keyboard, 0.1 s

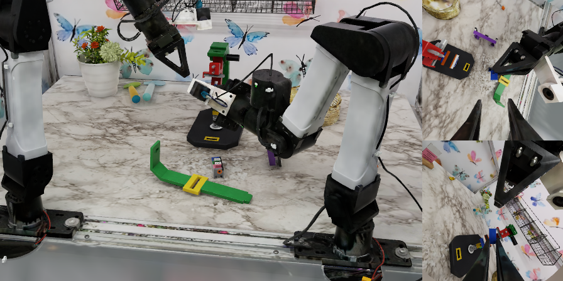R 0 425 997, -59 -4 80, 45 -85 28, 10. L -61 379 1009, 51 86 -8, 19 -20 -96, 38. Camera 617, 0 48 88, 100 0 0

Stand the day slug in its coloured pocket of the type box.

R> x10 L> d2 f1
